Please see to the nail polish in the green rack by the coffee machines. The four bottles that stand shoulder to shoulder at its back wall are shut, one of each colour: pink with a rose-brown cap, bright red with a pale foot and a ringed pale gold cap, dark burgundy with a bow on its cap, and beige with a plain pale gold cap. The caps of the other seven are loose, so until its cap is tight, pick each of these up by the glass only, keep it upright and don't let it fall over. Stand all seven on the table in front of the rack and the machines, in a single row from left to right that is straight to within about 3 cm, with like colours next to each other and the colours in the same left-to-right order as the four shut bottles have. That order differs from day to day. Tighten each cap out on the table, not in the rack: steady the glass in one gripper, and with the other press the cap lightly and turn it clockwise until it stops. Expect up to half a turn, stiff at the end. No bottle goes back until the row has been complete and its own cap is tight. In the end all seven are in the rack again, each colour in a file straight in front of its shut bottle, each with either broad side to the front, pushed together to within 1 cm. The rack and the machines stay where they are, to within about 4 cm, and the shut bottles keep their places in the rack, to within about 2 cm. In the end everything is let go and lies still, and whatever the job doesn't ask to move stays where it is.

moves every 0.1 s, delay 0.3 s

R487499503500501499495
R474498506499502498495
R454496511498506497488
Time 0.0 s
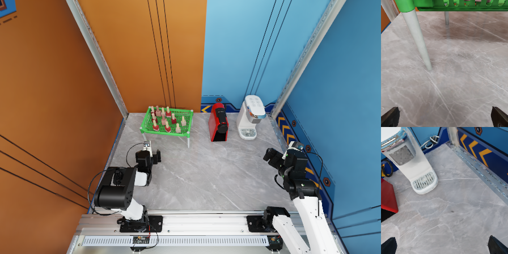C550 R604668348523554581586528457095 L436708377488545589599509509095

R448490514499512496490
R446483516502518495485
R450480516504522494490
R452480515505524494485
R452479515506522494490
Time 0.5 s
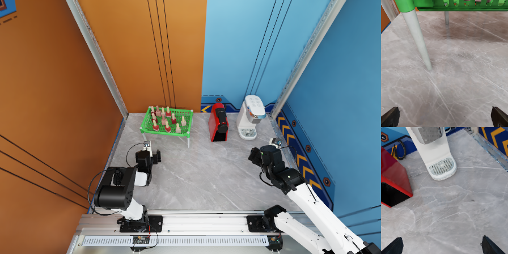C550 R582671352517559579591522464079 L436708377488545589599509509095

R450480514505520494486
R449483513504518493490
R447486512503516492489
R447488510502514491494
R448491509501512490495
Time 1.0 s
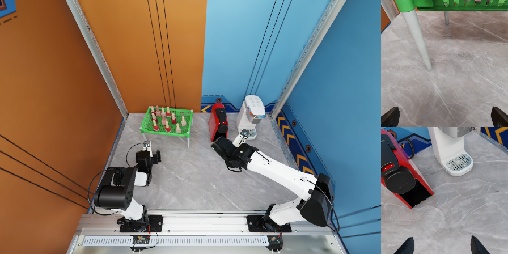C550 R552668361533560573585515449057 L436708377488545589599509509095

R451494509502506491500
R477494503502504491500
R502494497501502490500
R515490495501502490500
R512489497502501492500
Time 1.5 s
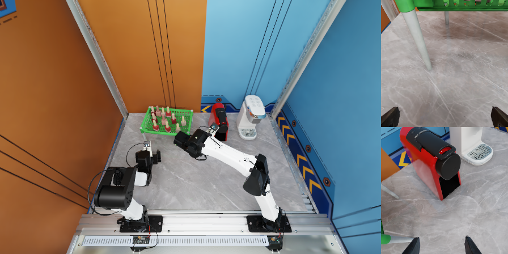C550 R523666369540559570578517440047 L436708377488545589599509509095

R510489499502501493500
R509490501503501494500
R508492501502501495500
R506496499501500495500
R505499498499500495500
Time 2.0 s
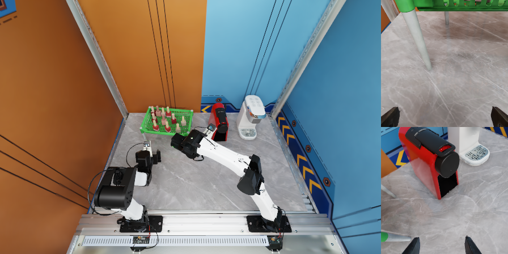C550 R521666368544558569578514439047 L436708377488545589599509509095

R505501497498500496500
R505502497497500496500
R505502497497500496500
R504502497497500496500
R504502497497500496500
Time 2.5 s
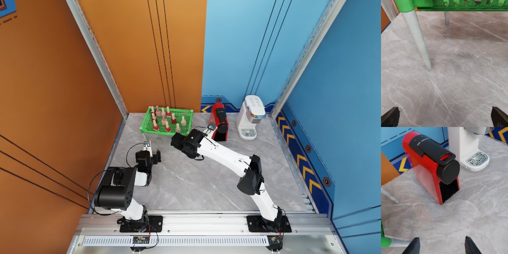C550 R522664369545555571578515439047 L436708377488545589599509509095

R505502496497500496500
R505502496497500496500
R505501496497500496500
R505501496497500496500
R506501496497500496500
R506501497497500496500
R506501496497500496500
R505501496497500496500
R505501496497500496500
R505501496497500496500
R506501496497500496500
R506501496497500496500
R495503499498498496500
R495503499498498496500
R497502499498498497500
R501498497498499497500
R502495496
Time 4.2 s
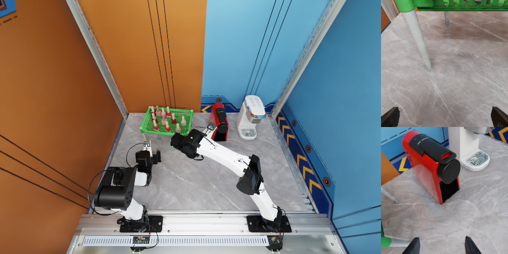C550 R521665369545555571578514440047 L436708377488545589599509509095

R502495496
R502496496
R502496496499499497500
R503497496498499497500
R504498496498499497500
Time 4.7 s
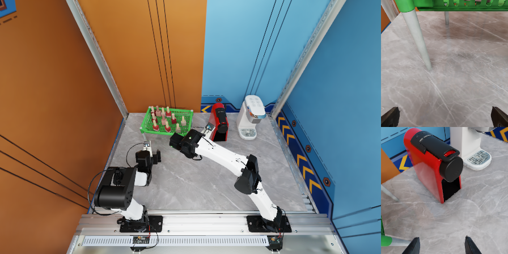C550 R520666370545555571579514440047 L436708377488545589599509509095

R505499497498500497500
R505499497498500497500
R505499497498500497500
R505499497498500497500
R505499497498500497500
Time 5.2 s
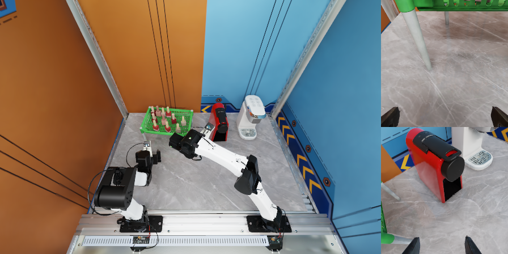C550 R519666369544555571579514441047 L436708377488545589599509509095

R505499497498500497500
R505499497498500497500
R505500497498500497500
R506500497498500497500
R506500497498500497500
R505500497498500497500
R505500497498500497500
R505500497498500497500
R505500497498500497500
R505500497498500497500
R505500497498501497500
R505500497498500497500
R508504495500494497500 L504489501497499499494
R510507494502488498500 L509477503494499498494
R505506496508479505500 L516453507491498497484
R486499507517472519500 L521436509488496496487
R474497513520467526500 L522436504481495495481
R470502515521463527500 L520448496474494495486
R472506513521459526500 L520460490469493496481
R474504510522454527500 L523465487467492496488
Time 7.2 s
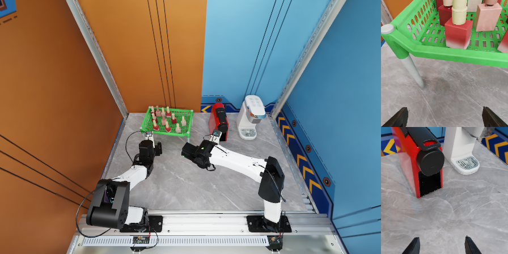C550 R533672361544554571587491452047 L441693382490547588599507507077

R476500509524450529500 L535478491465492496487
R479497507525446530500 L542487492464492496492
R481495505527441530500 L550504494464491497495
R481491502529437530500 L552514495465491497500
R481487500531434531500 L541520491470491499500
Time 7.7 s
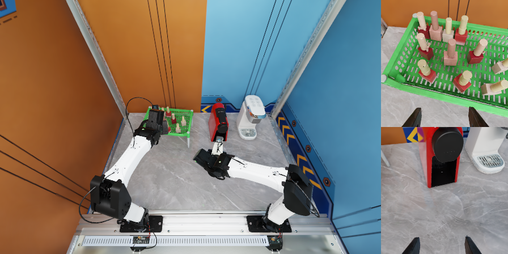C550 R535681359520556580597496478047 L459662391493567573600500509047

R481482497533431532500 L529519488474491499500
R481476495536428532500 L510514480481493500500
R481471492539426533500 L498508480487495501500
R481465488541424533500 L491506479490496502500
R482460485543423533500 L493501487494497501500
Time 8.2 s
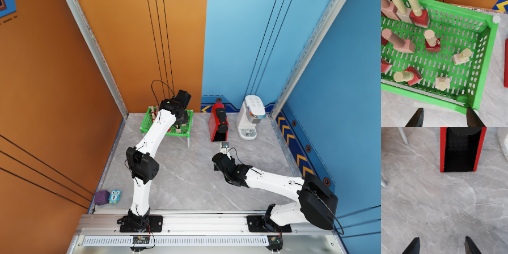C550 R539693358494561579600505503047 L481663397494586551599499513045

R484455481545423533500 L496499492497498500500
R487451478547422533500 L497501494
R490453475548423531500 L498503496
R494455471548423530500 L498502497
R497456468549425528500 L498501498
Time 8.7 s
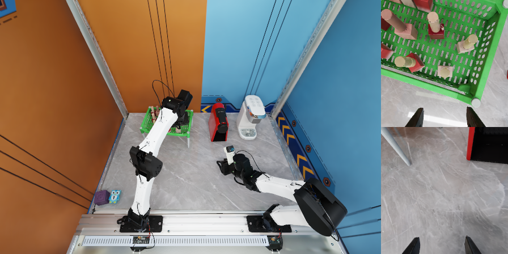C550 R541704358452556567587524543047 L481664393492590542599501517045

R499456467550428527500
R498457468548436524495
R498459474546445521495
R497462481540461517500
R497472484530475513500
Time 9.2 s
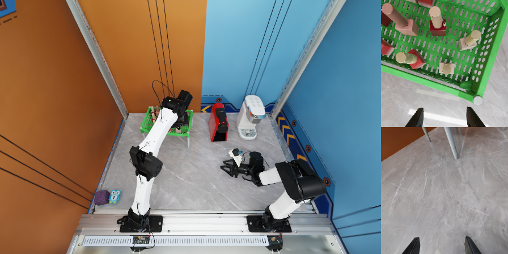C550 R543708354415536538550536579047 L481664392492591541598501518045

R497482487521485511500
R498483497519491509500
R498482505520494508500
R499483508520495507500
R499484509519496506500
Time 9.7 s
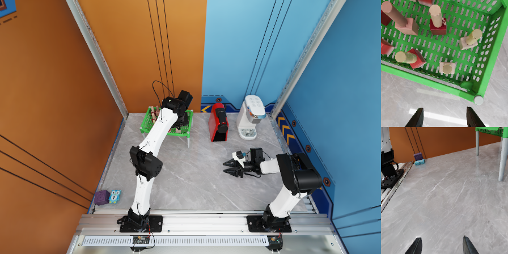C550 R542702346401516504507520598043 L481665392491591540598501518045

R499486509517497504500
R499489508514498503500
R499492508513499502500
R499495507511500501500
R500496507509501500500
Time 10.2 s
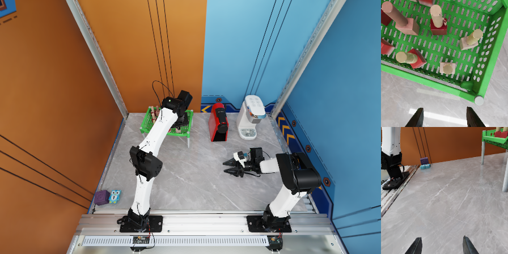C550 R542699346401510500501514599043 L481665392491591540598502518045

R500497505507501500500
R500499503504501500500
hold
hold
R500502499
